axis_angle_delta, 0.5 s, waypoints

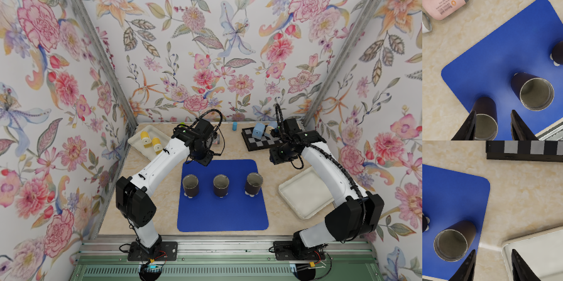R 327 -231 201, 33 8 -94, 22 -97 0, 39. L 325 86 203, 28 -20 -94, -55 -83 1, 39. Camera -130 53 883, 64 1 -77, 0 -100 -1

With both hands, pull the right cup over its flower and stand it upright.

right gripper: 3.9
left position: 0.2 -0.1 -0.3; rotation: 0.75 0.60 -0.27 0.4; gripper: 3.9
